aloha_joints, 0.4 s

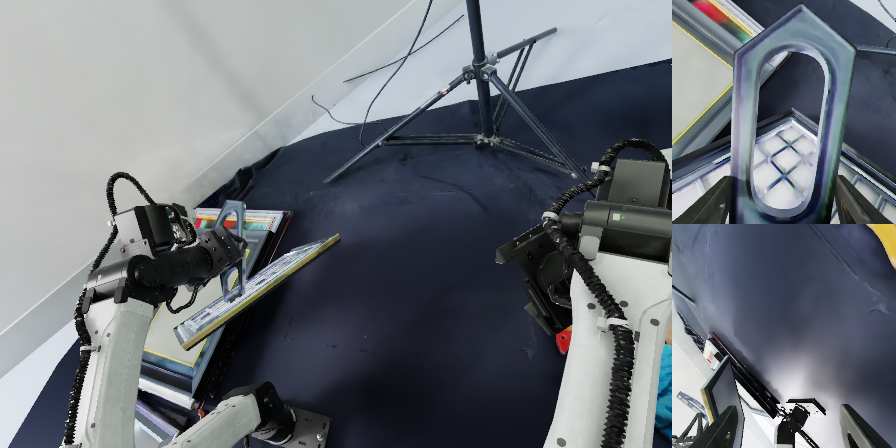R joints -12 75 70 -75 -35 40, 251 -186 212, 26 53 -81, -68 -50 -54, 72. L joints 21 57 65 -59 3 -18, 249 316 252, 60 18 -78, 54 -81 23, 73. Camera 2 -207 746, 48 47 -74, 25 -88 -39
[0.360, 1.001, 1.135, -1.032, 0.045, -0.319, 0.77, -0.210, 1.303, 1.221, -1.315, -0.609, 0.697, 0.76]

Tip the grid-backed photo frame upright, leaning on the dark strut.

[0.231, 1.031, 1.161, -1.008, 0.185, -0.344, 0.35, -0.198, 1.276, 1.148, -1.312, -0.738, 0.837, 0.75]
